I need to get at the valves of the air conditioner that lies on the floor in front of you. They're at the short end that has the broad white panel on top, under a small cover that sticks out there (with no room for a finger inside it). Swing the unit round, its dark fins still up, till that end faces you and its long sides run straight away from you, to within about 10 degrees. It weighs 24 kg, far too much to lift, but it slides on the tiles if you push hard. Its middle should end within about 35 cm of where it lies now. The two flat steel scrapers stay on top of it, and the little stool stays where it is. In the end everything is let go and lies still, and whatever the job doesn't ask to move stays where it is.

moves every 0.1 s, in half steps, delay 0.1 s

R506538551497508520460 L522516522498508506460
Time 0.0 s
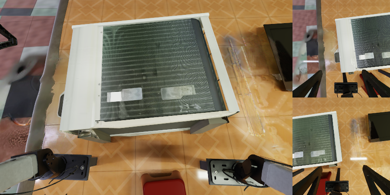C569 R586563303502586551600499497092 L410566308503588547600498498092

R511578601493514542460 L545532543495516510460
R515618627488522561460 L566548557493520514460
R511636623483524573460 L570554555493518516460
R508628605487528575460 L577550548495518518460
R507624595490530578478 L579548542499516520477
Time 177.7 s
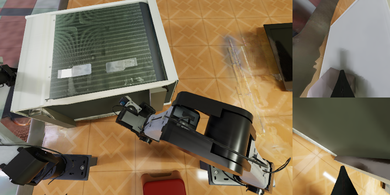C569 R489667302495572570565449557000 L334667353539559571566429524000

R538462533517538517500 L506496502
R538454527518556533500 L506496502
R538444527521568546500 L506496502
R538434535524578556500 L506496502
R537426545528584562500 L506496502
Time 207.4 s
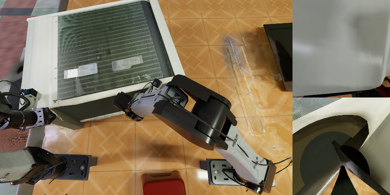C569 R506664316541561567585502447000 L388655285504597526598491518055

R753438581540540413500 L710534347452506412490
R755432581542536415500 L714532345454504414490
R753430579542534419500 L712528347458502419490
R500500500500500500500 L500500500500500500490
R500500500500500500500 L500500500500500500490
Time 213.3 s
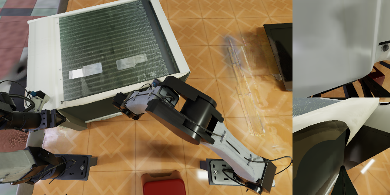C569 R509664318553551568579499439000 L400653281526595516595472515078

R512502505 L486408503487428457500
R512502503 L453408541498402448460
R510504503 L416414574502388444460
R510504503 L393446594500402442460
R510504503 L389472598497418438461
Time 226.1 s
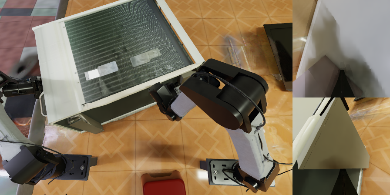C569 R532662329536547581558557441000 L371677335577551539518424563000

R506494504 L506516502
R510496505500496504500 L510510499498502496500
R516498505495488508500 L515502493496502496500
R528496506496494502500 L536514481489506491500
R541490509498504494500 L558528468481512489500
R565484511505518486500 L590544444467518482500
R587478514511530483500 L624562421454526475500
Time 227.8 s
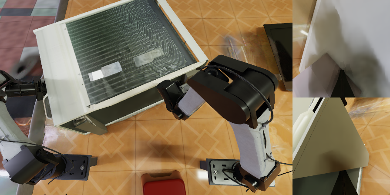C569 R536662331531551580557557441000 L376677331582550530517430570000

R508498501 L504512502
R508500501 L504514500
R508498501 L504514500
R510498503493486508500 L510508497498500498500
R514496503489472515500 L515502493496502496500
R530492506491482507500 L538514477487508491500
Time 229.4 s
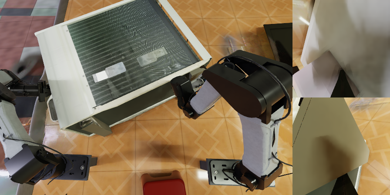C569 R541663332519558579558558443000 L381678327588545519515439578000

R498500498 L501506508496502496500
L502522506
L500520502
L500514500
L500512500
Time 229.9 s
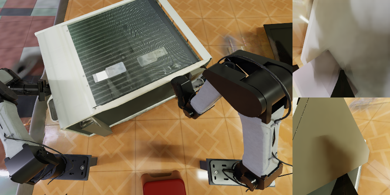C569 R541663332519558579558558443000 L381677327588544516515440579000

L500512500
R504494500504498496500 L502508498512492505500
R506490500509492493500 L504504498525486512500
R514490503511486491500 L510490495533482512500
R520494505511484485500 L517480493533482510500
R541492513509500483500 L546494475510492497500
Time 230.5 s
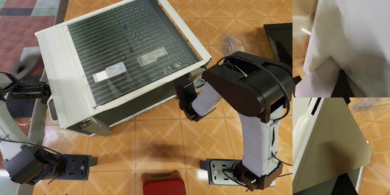C569 R541661332515554583561561449000 L381681327582550529519429568000

R565486519507516480500 L575508457485502481500
R588476524511532481500 L605522433466514471500
R612466530516544479500 L637532410450522466500
R630458534520554477500 L667540382439530459500
R650450535524564476500 L695546354425538454500
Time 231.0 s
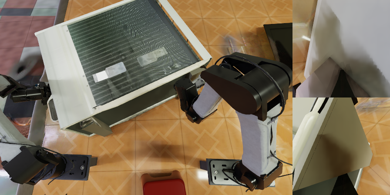C569 R541661333513552584565559453000 L381680327579551534521426563000

R660446536526568474500 L708548339419542452500
R662442534526572472500 L717550327417544450500
R648446531524564474500 L703546334425542456500
R628450527520552477500 L682538343431538461500
R607456524515538483500 L661532351436534465500
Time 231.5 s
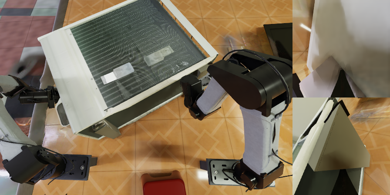C569 R552659336527548583561559447000 L393682320586547521518434572000

R589462522511528487500 L643524360440532470500
R500500500500500500500 L500500500500500500500
L500500500500500500500
R506498500 L504504502
R506498500 L504506500
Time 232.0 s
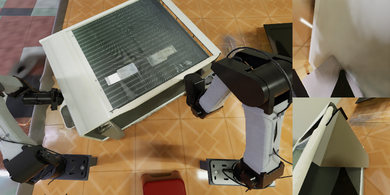C569 R555658337530547583561558445000 L396682317587546517519437575000

R506498500 L504508502
R506498500 L504512500
R506498500 L504510500
R506498500 L504510500
R506512504494486504500 L504484498504496498500
R506528506485468509500 L506456498508490499500
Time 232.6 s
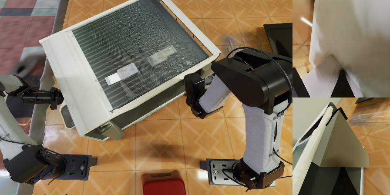C569 R555658337530547583560558445000 L396681317588546515520437575000

R507526511483456513500 L512458495508488497500
R511516513485450513500 L517466493507486492500
R532496522496474504500 L542488477493494485500
R554476532506500494500 L567496459480502478500
R575458540517522487500 L593500435468514474500
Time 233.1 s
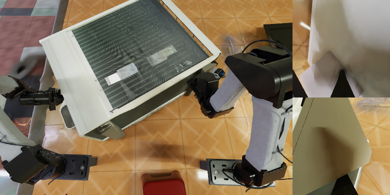C569 R555663337504557582566560455000 L396678317586547521519434572000

R597444549523536484500 L621504409456520469500
R614434554526546480500 L645504382445528462500
R630426560530556478500 L671504354431536457500
R640420562532560476500 L680502341425540454500
R644416563534564476500 L687500329421542452500
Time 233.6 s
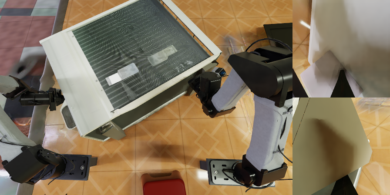C569 R556663338503557582567560456000 L398678315587546518519436574000

R500500500500500500500 L500500500500500500500
R500500500 L500500500500500500500
R506496502 L502500504
R506496502
R506496504 L504504502
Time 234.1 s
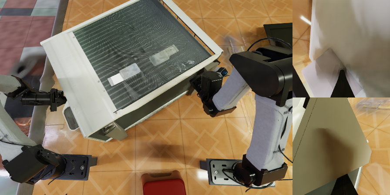C569 R558662338505557582567560455000 L399677314588545514520438576000

R506496502 L504506500
R506496504 L504506500
R506496504 L504506500
R506494504502498500500 L506496504500500502500
R506494506502494500500 L508486507500498504500
R511490509502492500500 L512488503498498506500
R515486513504492498500 L516486499496496504500
R536472527511504493500 L539488483486498497500
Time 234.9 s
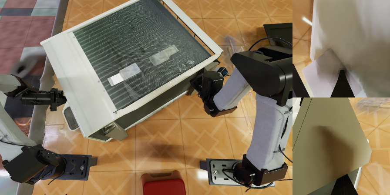C569 R558663338502557582567560456000 L399677314587548514521439576000

R557458540517518489500 L565492467477502490500
R581442550523530486500 L590492446467506484500
R602428562529542482500 L618492424456508475500
R621416569534552480500 L644490400446510466500
R639404574538560479500 L671486378435512457500
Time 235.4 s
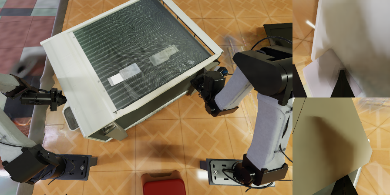C569 R558663338500558582568560458000 L399677314583553516523441577000

R649396577542564477500 L684482365429512453500
R655390579542568475500 L693480356427512451500
R500500500500500500500 L500500500500500500500
R500500500500500500500 L500500500500500500500
R504496502 L510504503
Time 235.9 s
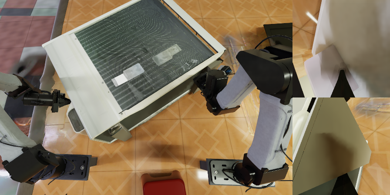C569 R562662340505556583567560456000 L403676311586550510521449583000

R506496502 L510502499
R504496502 L500502504
R504496502 L500504504
R506496506502496500500 L503498508502508506500
R505496508500492500500 L507494513503516514500
R515490515502490498500 L516492507501522518500
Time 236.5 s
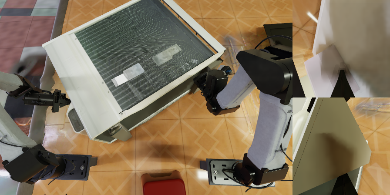C569 R562662340505556583567560456000 L404676310586551508522449583000

R524482522506490496500 L522490502499522520500
R555458542517508491500 L568484475486516497500
R586436560525528484500 L612478448472510472500
R621410575536546479500 L648470425459504453500
R654386589544564473500 L686460399444500438500
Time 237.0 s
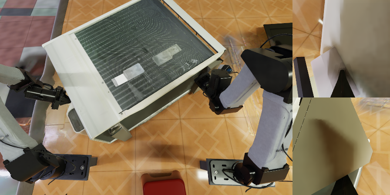C569 R562663340498557582569561460000 L404676311579561498539452579000

R658386592542560473500 L690458394443498436500
R660388592542558473500 L692456392444494438500
R500500500500500500500 L500500500500500500500
R500500500 L500500500500500500500
R504496502 L498502504
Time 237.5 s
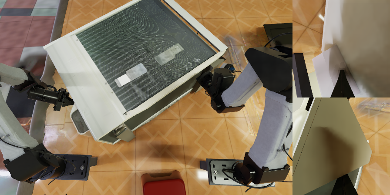C569 R565662341500556583568560459000 L408676308581558492539456581000

R504496502 L498506506
R504496502 L498508506
R504496502 L498506506
R504496502 L498506504
R504496502 L498506504
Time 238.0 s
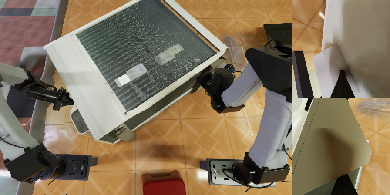C569 R565662341500556583568560459000 L408675308581558491539457581000

R504496502 L498506504
R505496488498498502500 L471480506516498507500
R504496472491496507500 L445454506529496516500
R505494462485490515500 L440414504543518537500
R496484466484484525500 L431378507556540558500
R482478473485478535500 L443364510561562573500
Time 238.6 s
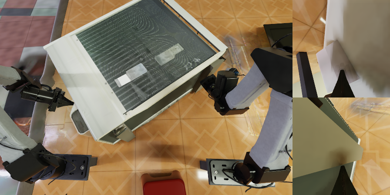C569 R572664336505563577566556450000 L404669307576565494546453575000

R460482473485470543500 L460368503556574578500
R453484479487468547500 L483384491546584578500
R451484482488468549500 L489394485540586579500
R451480486490470551500 L505416480531594572500
R450474494492472554500 L522430478523598568500
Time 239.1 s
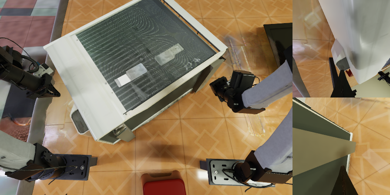C569 R577665328495574567556557440000 L402642307535594494592467522000

R451468506496474556500 L536448477511602563500
R455462517500474558500 L542456475508604561500
R459456519502476560500 L542456475504604558500
R461452517504478560500 L542456475504606558500
R462452519505480563500 L543456481506606557500
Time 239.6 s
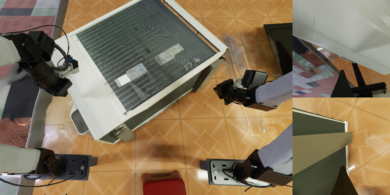C569 R579667323475579555541560432000 L416633302493599491587501451000

R466454522505482565500 L545456483506604555500
R470456524505486567500 L563462485508604549500
R473462518503488566500 L581468484509606545500
R484466525505490567500 L606476480507606541500
R499464538509494563500 L620480477507606537500
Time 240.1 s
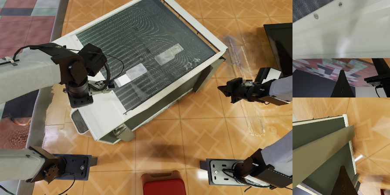C569 R583665324456574551521564426000 L436627296463593510523520405000

R510460555518494557500 L636484476510602535500
R514458559520494552500 L652484481512598533500
R514460559520494550500 L660500478512588529500
R514460557523494548500 L661516470512580529500
R506462559523490544500 L642552454508564531500
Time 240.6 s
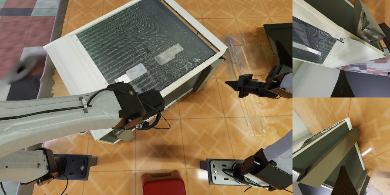C569 R594665332446563555502566425000 L467628286461583540449517415000

R500462560525488540500 L628576447504554530500
R479464573528482532500 L575614467499532536500
R464466580528476526500 L529638492497514544500
R440468578526472524500 L489618513497500538500
R418470574527468520500 L472584522500496528500
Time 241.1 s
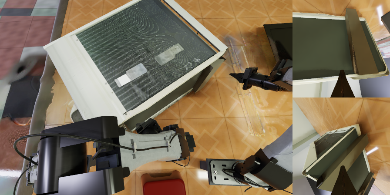C569 R601666344441556559497571430000 L484652275451572549425494435000

R404470555522466522500 L472538524501494514500
R405470539518468521500 L472518528501492510500
R414470526516472523500 L470510524501494508500
R419470516514474523500 L466508520501496508500
R425470511512476523500 L465504513501496510500
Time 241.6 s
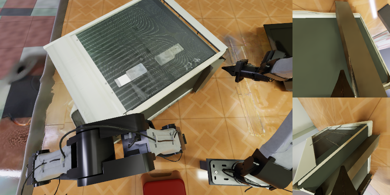C569 R593666352436554555505574433000 L478660276442567546428483433000

R429470507512478525500 L465502511501496508500
R437470505512480525500 L475502512502498506500
R445470506512482525500 L481502513
R448472504512482525500 L489500513
R450472504512482523500 L489500513
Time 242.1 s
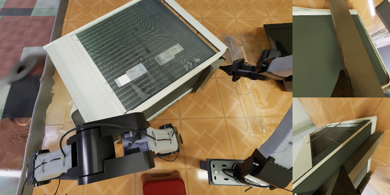C569 R589666353434554553507574433000 L474661276439565545429480433000

R450472504512482523500 L489500513
R450470504512482523500 L489500513
R450472504512482523500 L489500513
R450472504512482523500 L491500511
R450472504512482523500 L495502508
R450472504512482523500 L500502504
R450470504512482523500 L498502504
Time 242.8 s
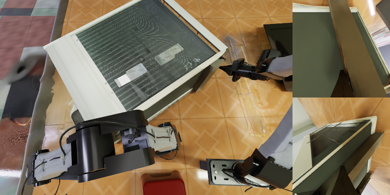C569 R589666353434554553507574434000 L473660277438564545430479432000

R456472505512484523500 L498502504
R468472502511488521500 L498502504
R476474500509490519500 L498500504
R478474500509490517500 L498500504
R478474502509490517500 L498500504
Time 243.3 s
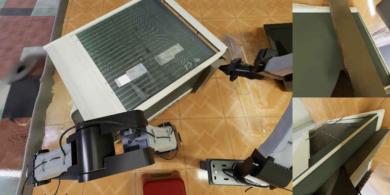C569 R585665353431551551507575435000 L473661277438564545430480432000

R480474503509492517500 L498500504
R480474503509492517500 L498500504
R478476500509492517500 L498500504
R478476500509492517500 L498500504
R478476500509492517500 L498498504
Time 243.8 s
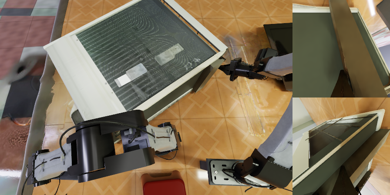C569 R585665354431551551507575435000 L473661277438564545429480432000

R478476500509492517500 L498498504
R478476498509492517500 L498498504
R478476498507492517500 L498498504
R476478498507492519500 L500498504
R478476498507492519500 L498498504
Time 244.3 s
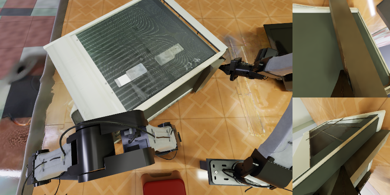C569 R586665354431551552508576435000 L473661277438564545429480432000

R468480494503492512500 L490502501493502508500
R461484489497490508500 L482504501485506517500
R449482486495488514500 L473506492474506526500
R443476486496486522500 L465508487467504534500
R419466480500480532500 L442510470463494537500
R390462472501472542500 L417514450461484539500
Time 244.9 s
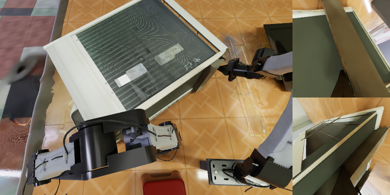C569 R584666353431553549509573433000 L473661277435563543428469437000

R359456460498464552500 L393512430459472543500
R330452445496458562500 L370512410452464551500
R306446434495452570500 L351508393446454558500
R285442420492446580500 L331504375439446566500
R276440414490444583500 L323500367437442568500
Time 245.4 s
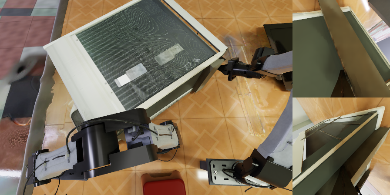C569 R583666353430554548510573432000 L472661277433562542429465439000

R274438411492444586500 L324496359435438567500
R500500500500500500500 L500500500500500500500
R500500500 L500500500500500500500
R494500502 L500500502
R488492501501494510500 L496500500496498506500
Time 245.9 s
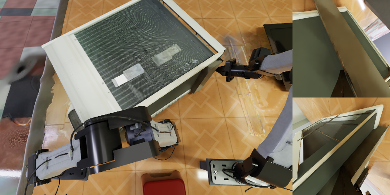C569 R580667352430556545511570430000 L469662277430559539432460438000

R488488501503494512500 L496500500496498504500
R488484503507494513500 L496500500496498504500
R486482503507494513500 L496500498
R486482503507494513500 L496500500
R474472498509492521500 L488496497491500509500
R460460493512490527500 L480490495487500515500
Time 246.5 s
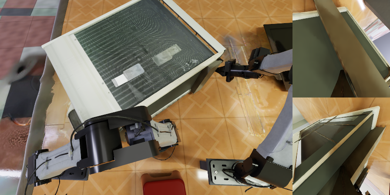C569 R581668352430557544511569429000 L469662277430560539432460439000

R439456486511484537500 L467494484478500522500
R418456474511480547500 L456496473470498530500
R390450462506474555500 L435496455465490536500
R361444450503466564500 L416498438461480539500
R338436438501458572500 L401496425461472541500
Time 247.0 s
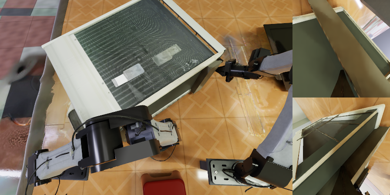C569 R580667352429554545510572431000 L469662277428559538432453444000

R315428426498452580500 L384494407454464547500
R276414404495442596500 L351482371443446562500
R240398381492432612500 L319470336430430575500
R237396371492432612500 L310464330424430581500
R239394367492436610500 L310460326418432582500
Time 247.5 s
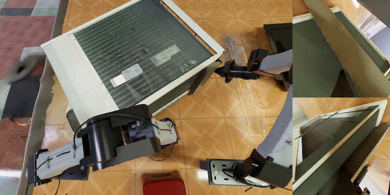C569 R577667349425552541510570429000 L465661277424555535436447444000

R251392372496440604500 L322456327416436578500
R266392377499446598500 L338454328417436572500
R288390388501452590500 L358454331421436564500
R500500500500500500500 L500500500500500500500
R500500500500500500500 L500500500500500500500
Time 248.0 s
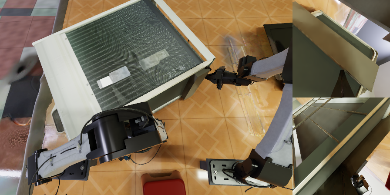C569 R564666340415542532508570429000 L449659272412539526453425454000

R497500508
R492494503505498508500 L501498490
R488488501505496512500 L505500488
R486484501505496514500 L505500488
R486480503507496515500 L505500488
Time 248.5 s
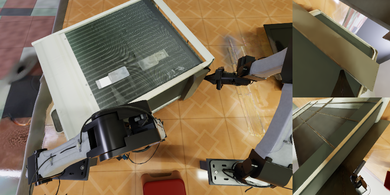C569 R565669340417547531511567427000 L448659273411538526454424454000

R486480503505496514500 L505500488
R486480503505496514500 L505500488
R472464496509500515500 L493500489483500509500
R459450487513504513500 L478502492467504518500
R438440473508502523500 L471502486450510528500
R426426471504500530500 L462500475439514536500
